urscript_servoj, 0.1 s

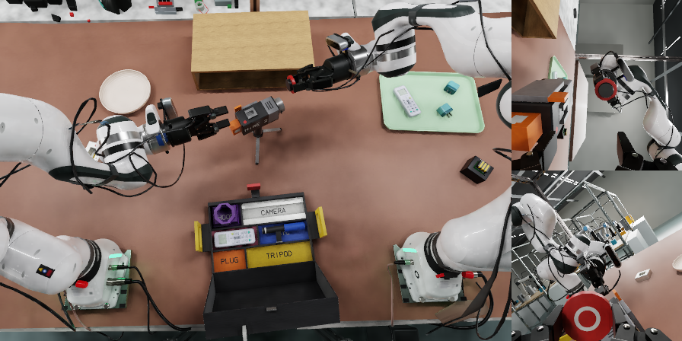R joints -5 30 24 -112 79 97 -106, 469 -98 290, -33 94 -2, 79 27 -54, 52. L joints -25 1 -9 -154 -138 110 71, 381 98 266, 32 -95 -2, 3 -1 100, 65. Camera -57 17 1048, 33 0 -94, -2 -100 0
servoj([-0.0941, 0.5163, 0.4238, -1.9560, 1.3809, 1.6995, -1.8442]) # right
rq_move(107) # right
servoj([-0.4307, 0.0150, -0.1590, -2.6951, -2.4095, 1.9275, 1.2455]) # left
rq_move(70) # left

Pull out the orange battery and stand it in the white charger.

servoj([-0.0966, 0.5788, 0.4039, -1.9032, 1.3342, 1.6467, -1.6283]) # right
rq_move(223) # right
servoj([-0.3810, 0.0246, -0.1042, -2.7738, -2.3116, 1.8166, 1.3033]) # left
